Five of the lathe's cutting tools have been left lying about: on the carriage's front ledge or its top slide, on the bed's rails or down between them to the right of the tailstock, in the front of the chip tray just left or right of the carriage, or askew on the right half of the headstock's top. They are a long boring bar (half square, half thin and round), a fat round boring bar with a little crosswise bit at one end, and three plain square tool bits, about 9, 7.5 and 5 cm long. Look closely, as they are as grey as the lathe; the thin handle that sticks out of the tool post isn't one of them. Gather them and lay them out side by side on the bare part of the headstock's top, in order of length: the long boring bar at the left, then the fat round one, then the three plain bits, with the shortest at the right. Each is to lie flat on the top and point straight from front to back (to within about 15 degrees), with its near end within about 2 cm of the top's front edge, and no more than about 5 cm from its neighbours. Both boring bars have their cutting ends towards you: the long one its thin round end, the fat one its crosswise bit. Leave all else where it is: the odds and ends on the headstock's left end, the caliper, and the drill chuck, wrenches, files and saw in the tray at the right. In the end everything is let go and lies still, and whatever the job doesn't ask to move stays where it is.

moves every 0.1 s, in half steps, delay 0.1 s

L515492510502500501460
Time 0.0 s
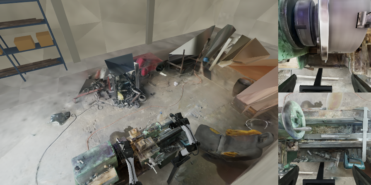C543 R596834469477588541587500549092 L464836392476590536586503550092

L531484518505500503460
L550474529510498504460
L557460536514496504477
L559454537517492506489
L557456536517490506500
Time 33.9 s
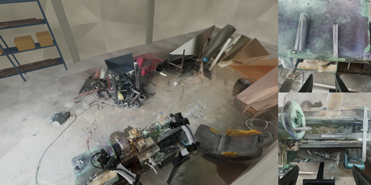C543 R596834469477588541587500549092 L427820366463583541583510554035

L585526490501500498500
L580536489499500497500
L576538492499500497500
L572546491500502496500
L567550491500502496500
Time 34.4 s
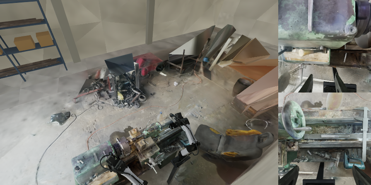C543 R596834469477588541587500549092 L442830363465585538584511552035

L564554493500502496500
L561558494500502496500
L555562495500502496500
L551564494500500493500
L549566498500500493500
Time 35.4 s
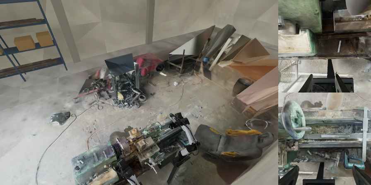C543 R596834469477588541587500549092 L461860361474590534589508545035

L535572505500500493500
L533574507500500493500
L532576509498502492500
L531574510498502492500
L532574513498502492500
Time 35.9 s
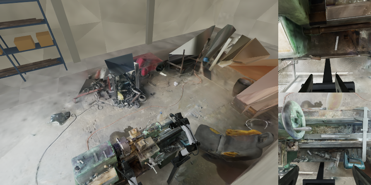C543 R596834469477588541587500549092 L466877362479592532591507541035

L534574514498502492500
L533574516498502492500
L533576516498502492500
L531578518495502492500
L534578517494502491500
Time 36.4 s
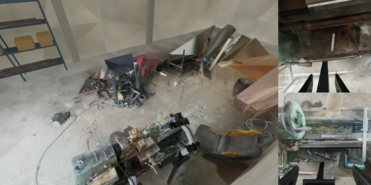C543 R596834469477588541587500549092 L471894367483594531593504537035

L536576518494502491500
L537576516495502492500
L536570514496502495500
L536568511496502495500
L533560507496502495500
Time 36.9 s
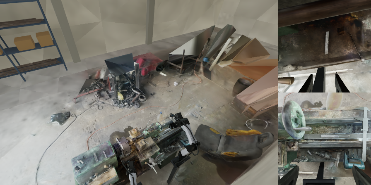C543 R596834469477588541587500549092 L477910371487595528595503532035

L530550505496500495500
L527540503
L525534502498500496500
L523528501
L521524501
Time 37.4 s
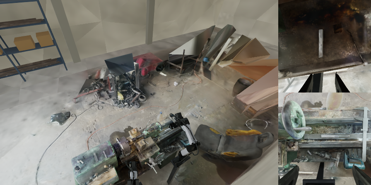C543 R596834469477588541587500549092 L481919373489596526595503531035

L519520500499500497500
L516516501
L516516501500502496500
L516514501
L519516500
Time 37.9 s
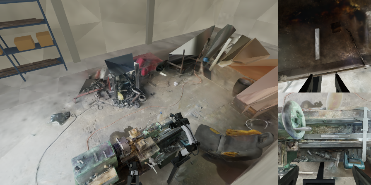C543 R596834469477588541587500549092 L482923374489596526595503530035

L521516501
L517510499
L514504497
L513500499
L512500500
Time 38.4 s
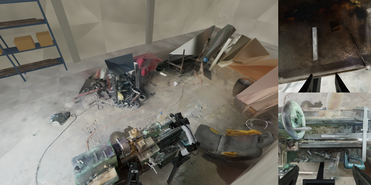C543 R596834469477588541587500549092 L484925374490596525595503530035

L512500500
L509500501
L506498502
L504498500
hold
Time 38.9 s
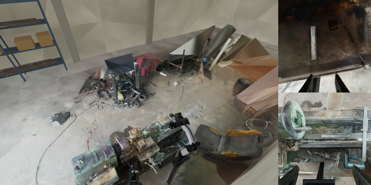C543 R596834469477588541587500549092 L485925373490596525595502530035

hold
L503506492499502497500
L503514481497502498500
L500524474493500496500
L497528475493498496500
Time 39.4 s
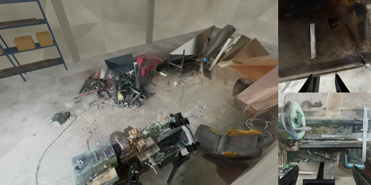C543 R596834469477588541587500549092 L485927371491596525595501530035

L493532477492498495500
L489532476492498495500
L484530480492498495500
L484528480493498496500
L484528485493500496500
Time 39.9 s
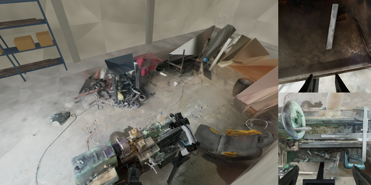C543 R596834469477588541587500549092 L483933369493597523594499533035

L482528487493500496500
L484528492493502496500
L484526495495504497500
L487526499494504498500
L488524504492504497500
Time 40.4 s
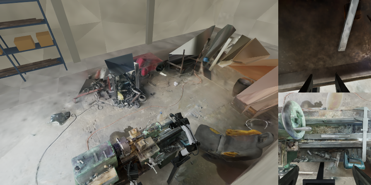C543 R596834469477588541587500549092 L480938368495598521594498535035

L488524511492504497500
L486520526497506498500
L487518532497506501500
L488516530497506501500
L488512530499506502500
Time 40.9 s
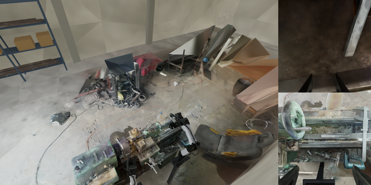C543 R596834469477588541587500549092 L479942369496599515594499534035

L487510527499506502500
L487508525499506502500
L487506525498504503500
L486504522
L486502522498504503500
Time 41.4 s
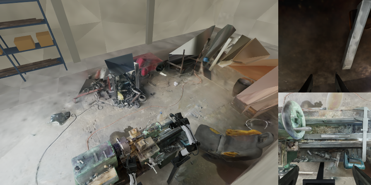C543 R596834469477588541587500549092 L478943374496599516595499532035

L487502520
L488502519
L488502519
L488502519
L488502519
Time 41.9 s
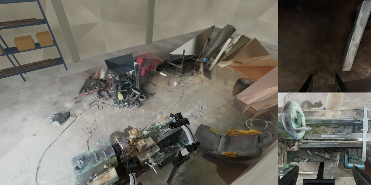C543 R596834469477588541587500549092 L478943374496599514595499531035

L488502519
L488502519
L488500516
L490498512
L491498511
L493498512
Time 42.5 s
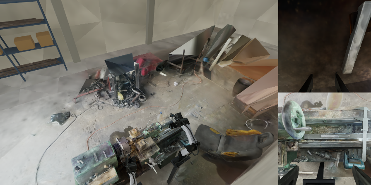C543 R596834469477588541587500549092 L478944374496599513596500529035

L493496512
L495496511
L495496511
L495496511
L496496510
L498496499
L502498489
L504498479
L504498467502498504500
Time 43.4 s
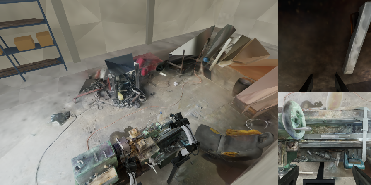C543 R596834469477588541587500549092 L477944374496599514596500529035

L504492464504496505500
L504488460506496506500
L506482461505496503500
L510480459503496502500
L518480460502498501500
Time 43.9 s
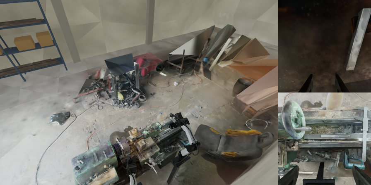C543 R596834469477588541587500549092 L476940373490597521595503532035

L525482464501500503500
L530486472501502503500
L534492476500504504500
L533498481498506506500
L533504478498506506500
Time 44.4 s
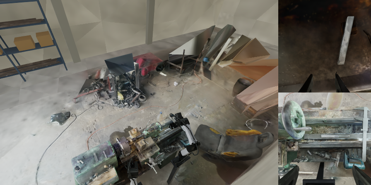C543 R596834469477588541587500549092 L479936375486595528595505530035

L531510482498506506500
L528514482499506509500
L524522477496506510500
L518526476496506510500
L511528476495504508500
